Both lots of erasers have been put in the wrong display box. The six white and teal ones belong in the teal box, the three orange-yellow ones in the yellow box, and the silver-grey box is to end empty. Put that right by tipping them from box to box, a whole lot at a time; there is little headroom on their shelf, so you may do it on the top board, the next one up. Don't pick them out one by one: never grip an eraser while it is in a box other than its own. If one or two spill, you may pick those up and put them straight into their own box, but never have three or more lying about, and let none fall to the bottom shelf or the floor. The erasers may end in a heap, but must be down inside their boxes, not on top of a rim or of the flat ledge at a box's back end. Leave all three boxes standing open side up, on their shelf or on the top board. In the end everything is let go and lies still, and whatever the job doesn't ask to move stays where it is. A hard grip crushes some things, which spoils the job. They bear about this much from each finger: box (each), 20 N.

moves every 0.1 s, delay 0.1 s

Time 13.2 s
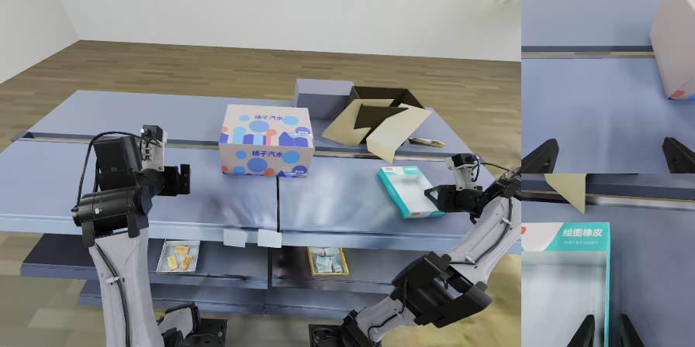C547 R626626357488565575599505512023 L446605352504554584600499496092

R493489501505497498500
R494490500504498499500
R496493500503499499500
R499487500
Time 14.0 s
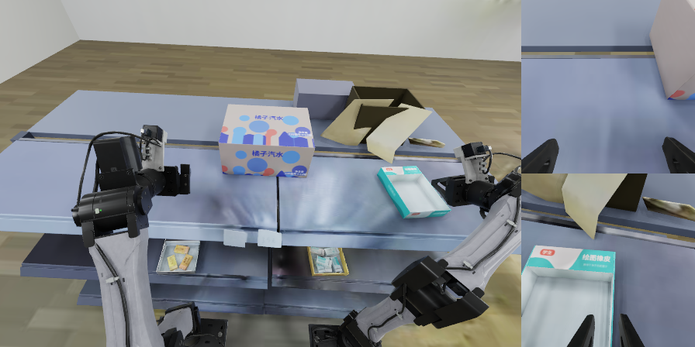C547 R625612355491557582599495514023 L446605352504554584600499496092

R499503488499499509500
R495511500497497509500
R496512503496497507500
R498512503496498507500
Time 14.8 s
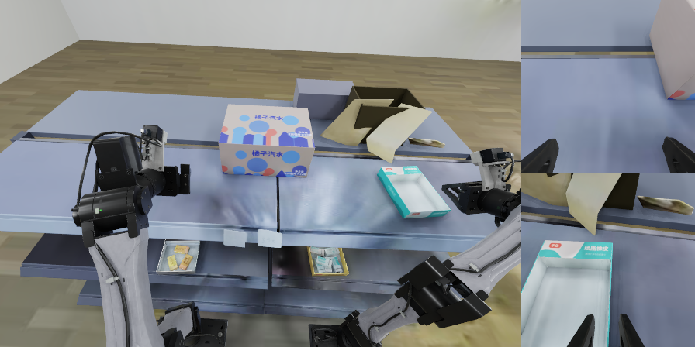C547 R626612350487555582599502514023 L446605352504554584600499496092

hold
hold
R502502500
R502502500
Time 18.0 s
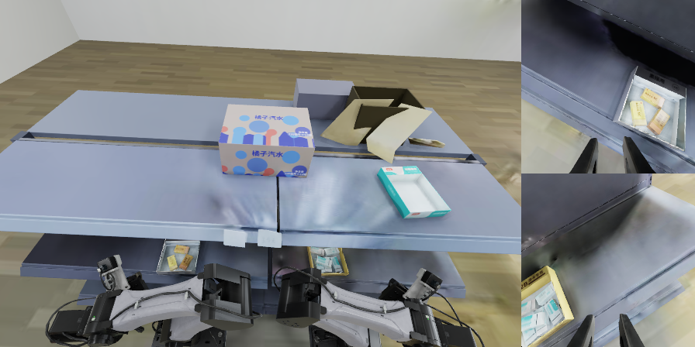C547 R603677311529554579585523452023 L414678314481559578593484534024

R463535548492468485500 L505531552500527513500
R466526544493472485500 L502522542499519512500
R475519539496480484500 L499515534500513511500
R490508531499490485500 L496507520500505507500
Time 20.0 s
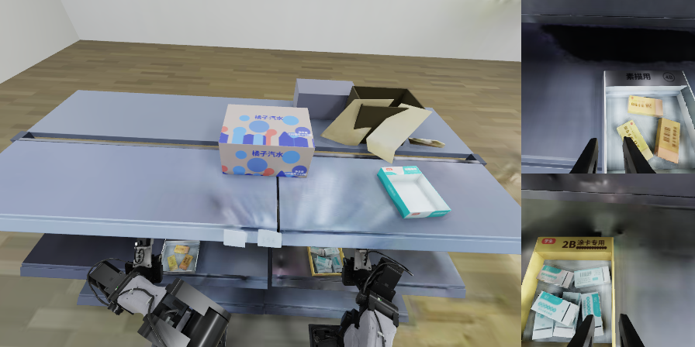C547 R581693334497562578600501503023 L418691333501560580600499500024

R501507508 L498507507
R503513515 L495514514
R505518522 L492519520
R505515525502501499500 L486518521500497503500
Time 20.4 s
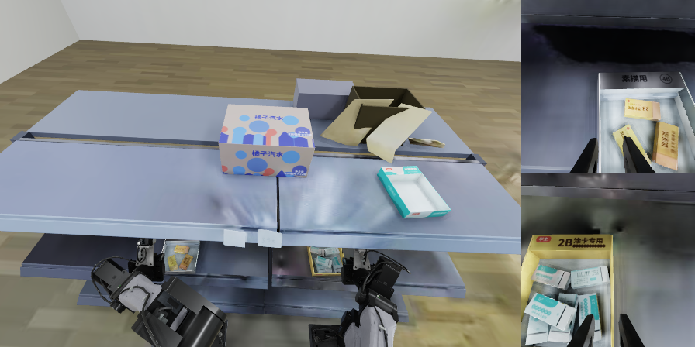C547 R581697336496565576600503503023 L420694336505560580600496497024

R507502523505502497500 L483510516501495505500
R507498523507502496500 L481507514501495507500
R506497522507502496500 L483508512501495507500
R503500517505501498500 L486508509500496505500
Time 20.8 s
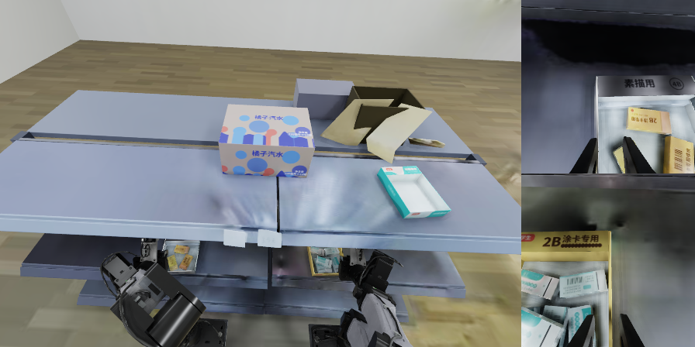C547 R582702341497565576600502502023 L419700342506559580600495497024

R502505511504501499500 L488509506500496505500
R503503509504501499500 L487508504499496505500
R502503509504500498500 L490510503499496504500
R501501508503500499500 L490507502499497504500
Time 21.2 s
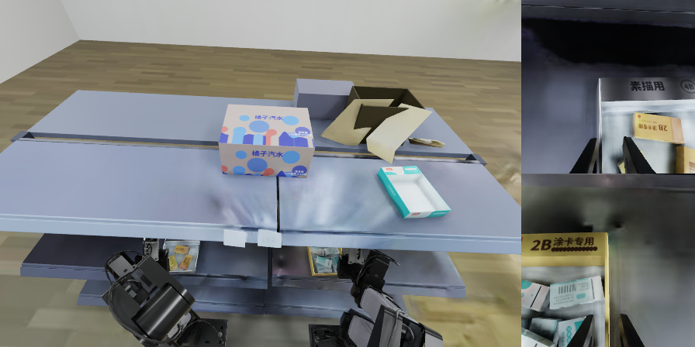C547 R583705343497565576600503501023 L419702343505559581600495498024

R500501506503499499500 L490507502499497504500
R499503505 L490507501499497504500
R499507503 L491510500499497504500
R498506502 L492509499499497504500
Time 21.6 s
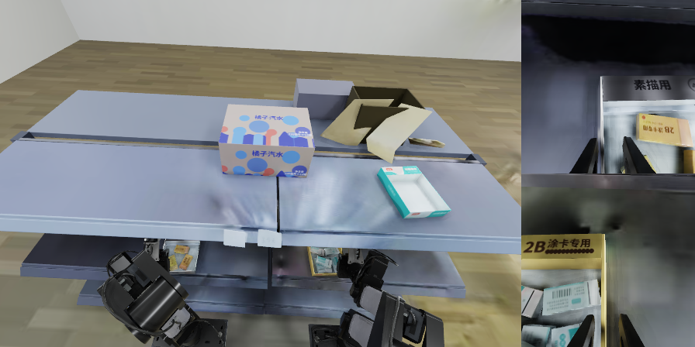C547 R583707344498564577600502501023 L418704344504559581600495498024

R499502503 L491505500499497504500
R498502501 L491502500499497504500
R497503500 L492503499498497503500
R497503500 L492503499498497503500
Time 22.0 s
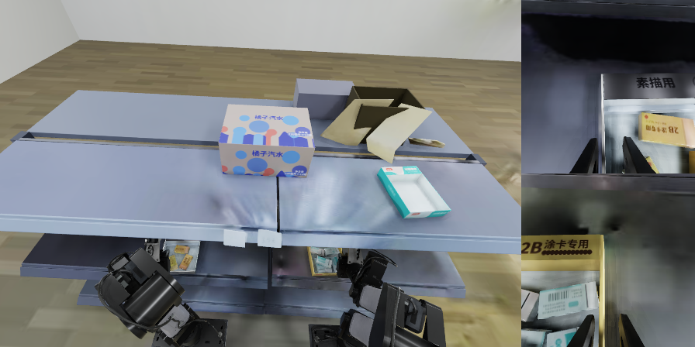C547 R583707344498562578600501501023 L418705344504558581600496498024

R497503499 L493503499498497503500
R497503499 L494502499498498503500
R497503499 L496502499
R497503499 L497502499
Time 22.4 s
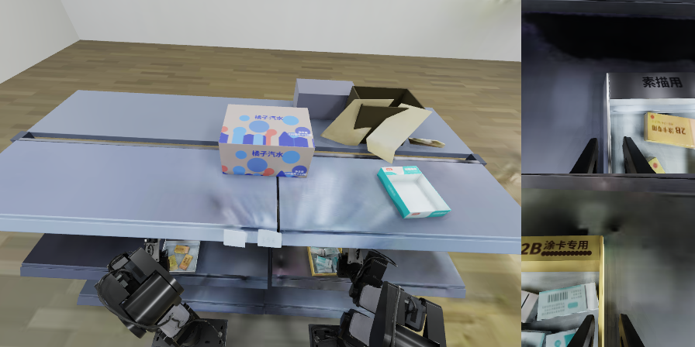C547 R583707345498562578600501501023 L417706344501559581600498500024

R497502498 L497502499
R498502498 L498502499
R498502498 L499501499
R498502498 L499501499
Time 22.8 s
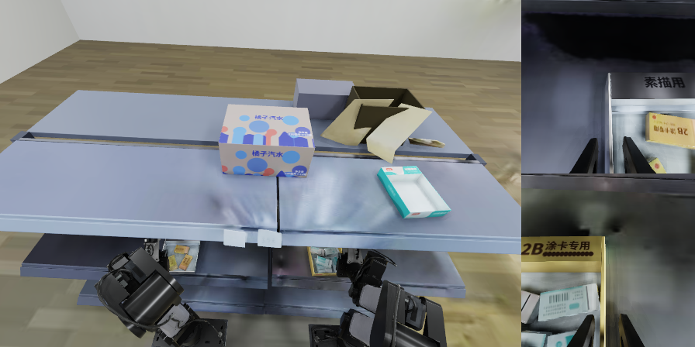C547 R583707345498562579600501502023 L417706344501559581600499500024

R499502498
R499502498
R499502498
R499502498499500500482 L499501499499500500482
R499502498499500500482 L499501499499500500482
R501502498499501500493 L500501499499500500493
R502502498 L500502498
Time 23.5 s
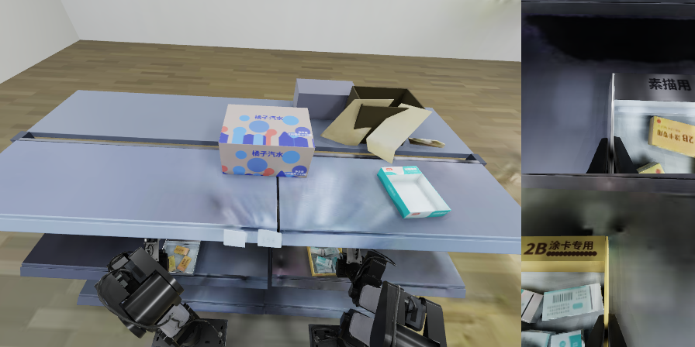C547 R582707345497562578600502503004 L416705344501559581600500500006

R502502499 L501502499
R501502499 L501502499
R501502498 L501502499499500499506
R501502499 L501502499
R501502499 L501502499
R501502499 L501502499
R500501499
hold
R500502499
hold
R500501499
R500501499
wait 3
R500496499 L500495499
R500492498 L500489498
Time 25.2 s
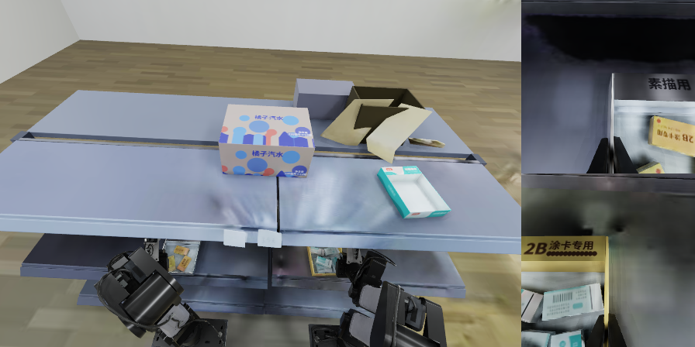C547 R582707345497562578600501502004 L416706344501559581600499499006

R506486495499501500500 L496480491500496499500
R512481494500502500500 L492472485501494499500
R529477492502506500500 L480461473503486500500
R544472493505509499500 L469452467505481502500
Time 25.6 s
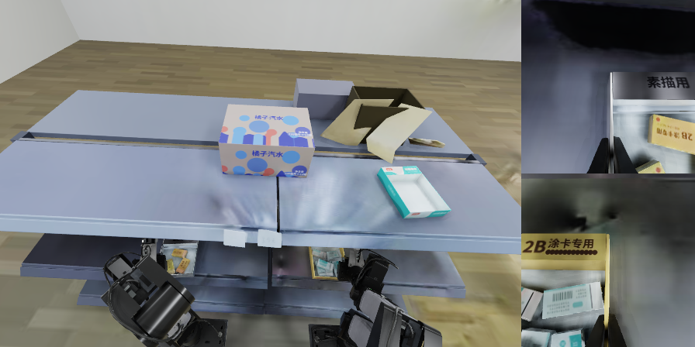C547 R586707339502567574600503494004 L414703338494564576600497510005

R556465492507510498500 L466446461506477502500
R559458491508509496500 L468444459506476502500
R559450489510508494500 L473444457506476501500
R557445488511507492500 L476443456506476501500
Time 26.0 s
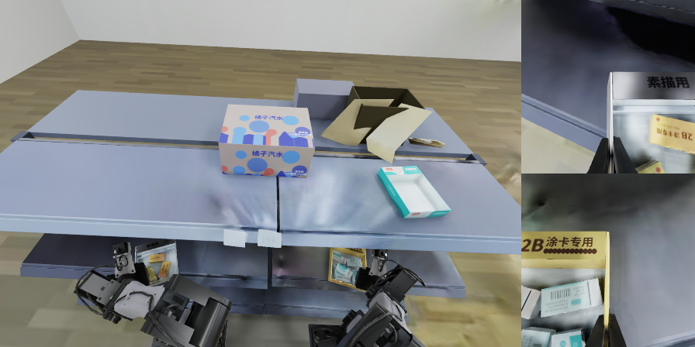C547 R605705328518571568595506468004 L400689322469563571592501540005

R555441484511507491500 L478441455506476501500
R553440480511507491500 L479439455506476501500
R549437476510508490500 L482438456506477502500
R546436473509509490500 L484437456506477502500
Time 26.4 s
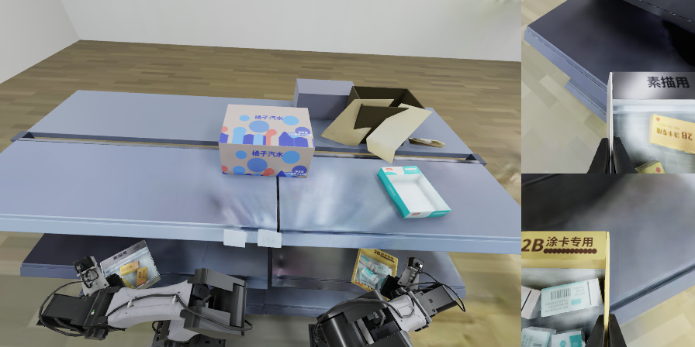C547 R620697317532570564587505451004 L392676307451564559578501563005

R542434469508510490500 L486435457506478503500
R540431466507511490500 L486433457506479504500
R537429464507511490500 L487433458506481504500
R534428463506511489500 L488434459506482504500
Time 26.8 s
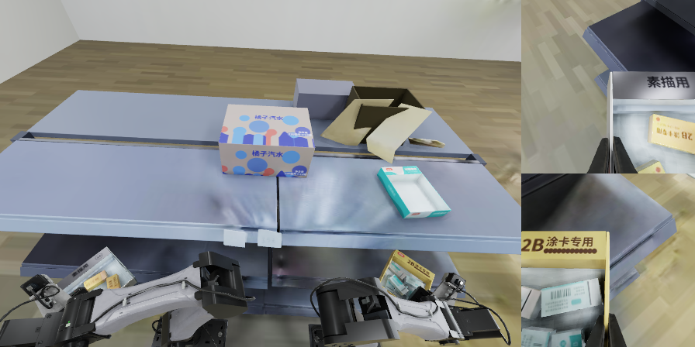C547 R634683300548570553571504430004 L385657287435564542555501583005

R530428463506512490500 L490431465505484504500
R528428462505512490500 L491427471505487505500
R526425462505512490500 L493427485505491505500
R526424461504512490500 L496429494505495505500
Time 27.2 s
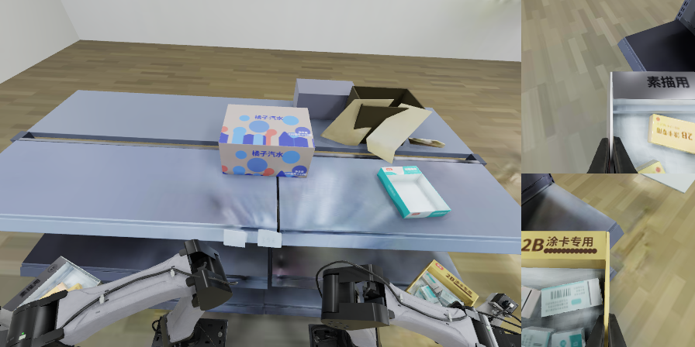C547 R640670285558569543557503418004 L381640275429564530541502591005

R524422462504512490500 L499433510506500504500
R523420463503512491500 L501436520506504504500
R521418468503510491500 L503443534506509504500
R520417471502509491500 L505449545506513504500
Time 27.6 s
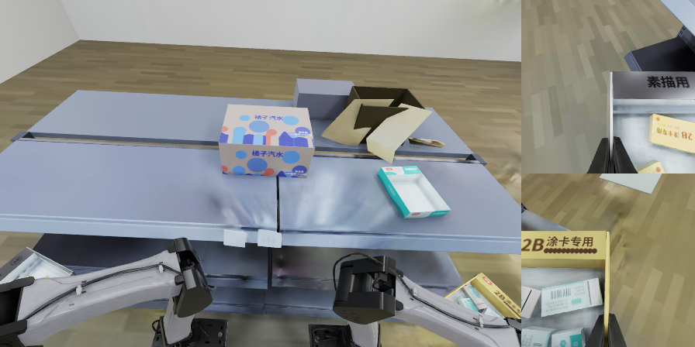C547 R647652270566568532541503409004 L379621273428563529539502592005

R517419484502506492500 L507457560506519503500
R515422494502503492500 L508462568506523503500
R512426509502499492500 L510470576506528502500
R511430519503496492500 L512475579506530502500
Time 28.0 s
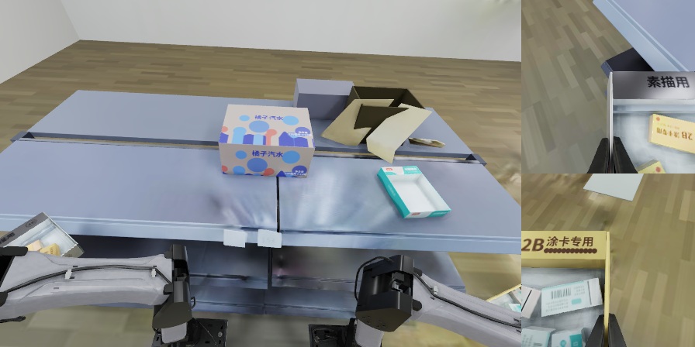C547 R652632262570567525532502405004 L379610291436564544557501582005

R510436534503491493500 L513480581506532503500
R510440542503488493500 L514482581506533504500
R509448554502483493500 L514484580506533504500
R509454562502480493500 L515484580507533505500
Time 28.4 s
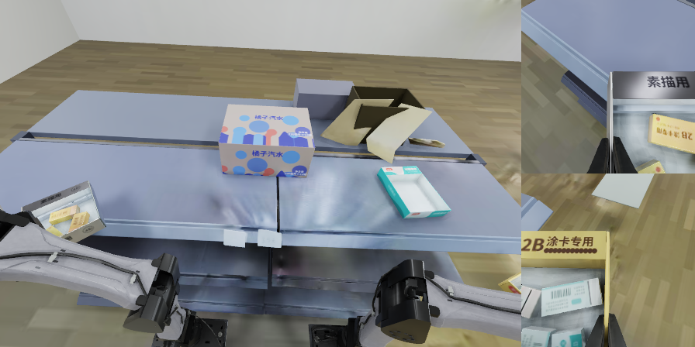C547 R656618272568567531539503408004 L383610315457566562581498558005

R509462570502476493500 L516486580508533505500
R509467572503475493500 L518488580509533504500
R509474573504473492500 L518486573510530505500
R509477574505472491500 L518486566511527504500
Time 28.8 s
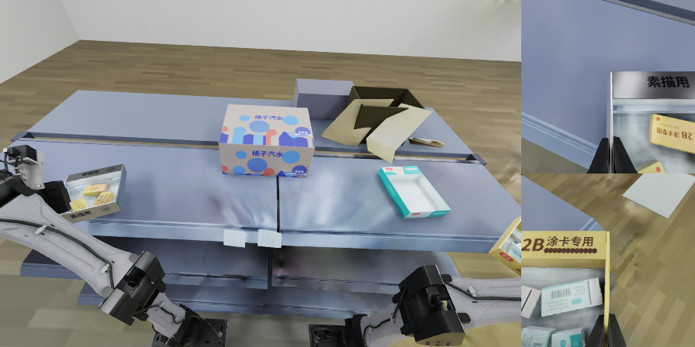C547 R660613294557569546560504420004 L386613339481568571596497529005

R509482574507470489500 L517484551511522504500
R509484576510468488500 L515480542512518505500
R508485570512468486500 L513478527512513504500
R510481565514469483500 L512476518512509504500
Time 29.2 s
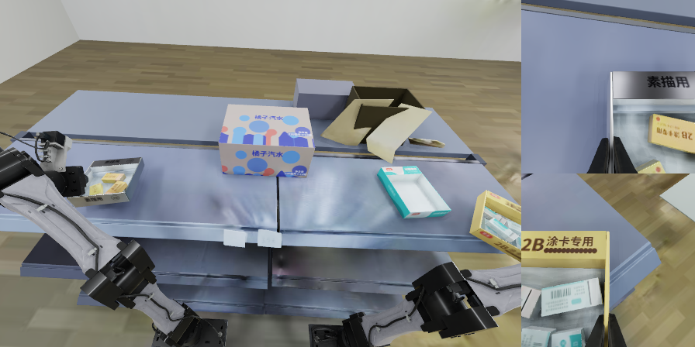C547 R663620318536571560580510441004 L389616353495568573599496510005

R510476552515473482500 L510475513512507504500
R509474544516476482500 L510476512512506503500
R507471530514482483500 L510475512512506503500
R505468522513487484500 L510476512512506503500
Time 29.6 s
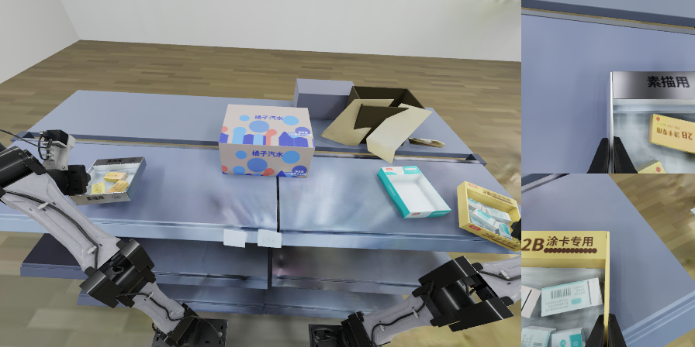C547 R665623328528567569588510454004 L389616354496568573599496509005

R503467516512489485500 L509477511511506504500
R502469514511490487500 L507479508509504504500
R501470514511491488500 L506482505507503503500
R502470513510492488500 L505486501505502502500
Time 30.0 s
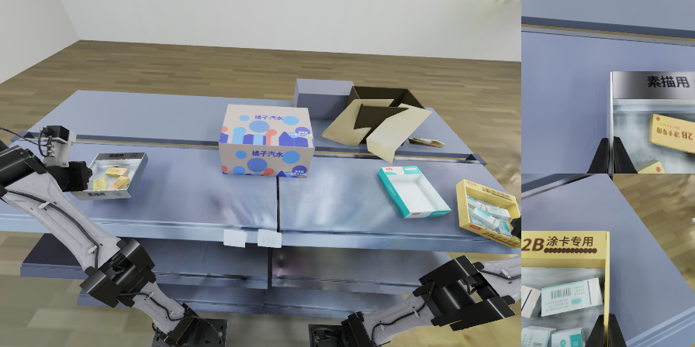C547 R666622330527565571590508458004 L390613356498563578600497505005

R502472512510493489500 L504490499503501502500
R501475510508494491500 L503496498
R500483507506495494500
R499490504504497497500 L499502499
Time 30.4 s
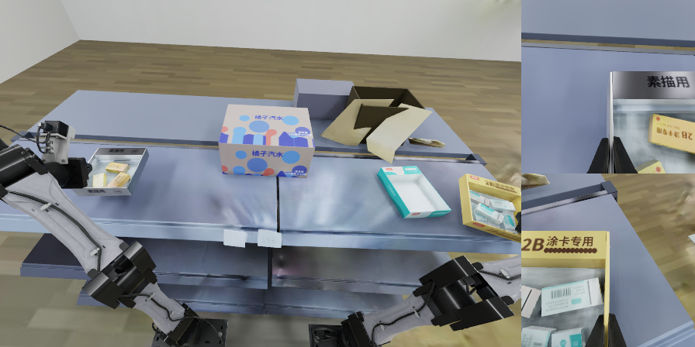C547 R667615333529557577593502463004 L392609357498559581600500503005

R499497502 L498504500
L497505500
R500503499 L497505500
R500504499 L498505500
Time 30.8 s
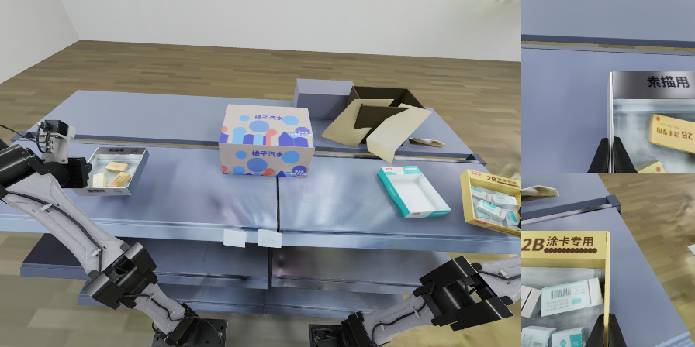C547 R667614334528555579594501465004 L392609357498559581600500503005

R500503499 L498504500
R500503499 L498504500
R500503499 L498504500
R500503499 L498504500
R500503499 L498504500
R500503499 L498504500
R498504498497503502500 L498504500
R496505498495504503500 L498504500
R491506496490508505500 L498504500
R485505494487512507500 L498503500
R474495492487516506500 L499503500
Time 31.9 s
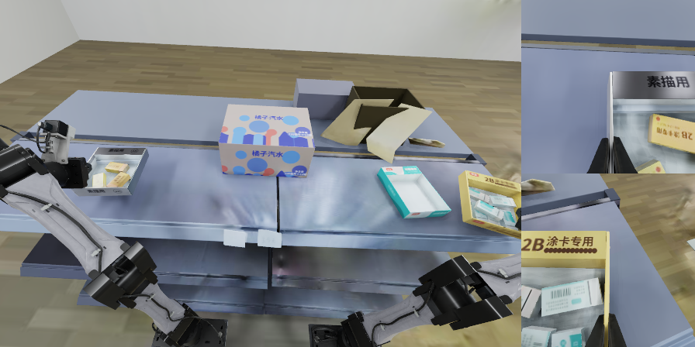C547 R666616334529559575593502463004 L392609356497559580600500503005

R466487489488518506500 L499503500
R462482488489515498500
R460473486489511489500
R469463486488508479500
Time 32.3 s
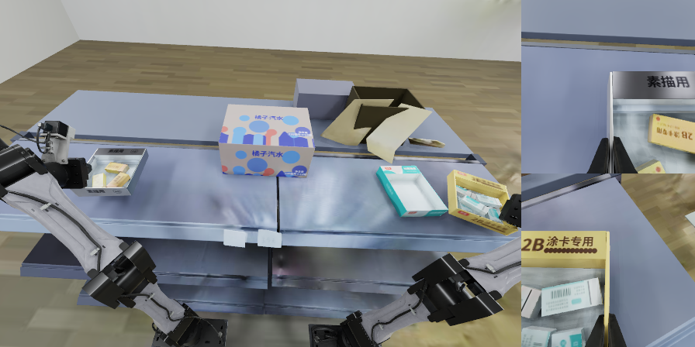C547 R656615335534569563588500453004 L391609357498560580600499503005

R482459486486507474500
R494463488485506472500
R499465488484506471500
R497464494483502467500
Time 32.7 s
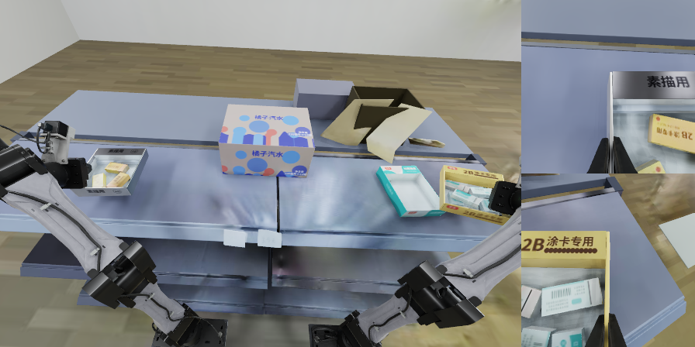C547 R651607336547568556586479453004 L391609357498560580600499503005

R493455500482499461500
R489446513485489454500
R486445522486482451500
R487450528489476448500
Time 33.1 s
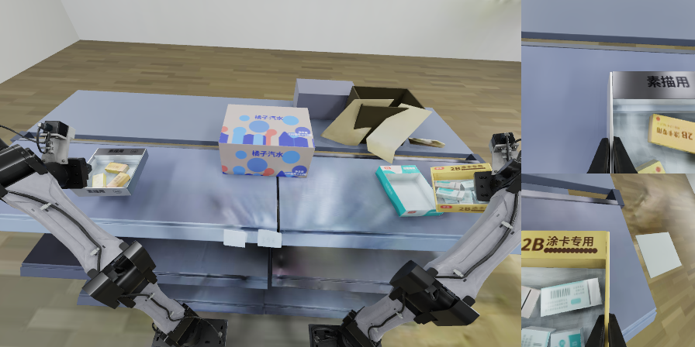C547 R644600345560560553579444474004 L391610357498560580600499503005

R488453533492471447500
R486460530497471448500
R485466528499471449500
R485473523502476454500
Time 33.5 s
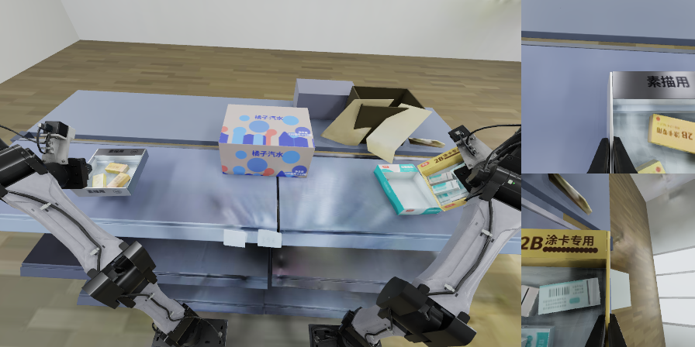C547 R638593354562537569552414499004 L391610357498560580600499503005

R485478519502480458500
R488482513503487464500
R486482507504490468500
R483484501504494471500
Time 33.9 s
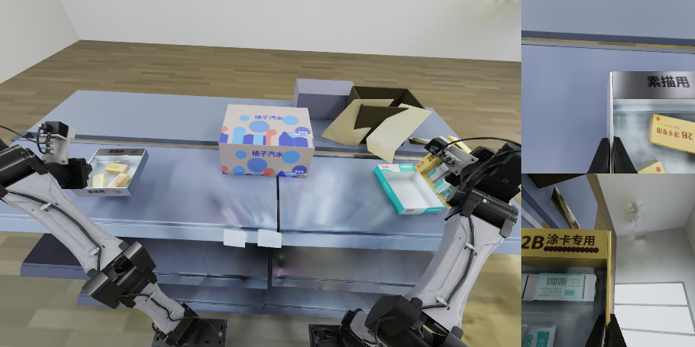C547 R635591359557516580522403504004 L391610357498560580600499503005

R482486499504497473500
R483488497503500476500
R485490497502501478500
R487491495502503479500
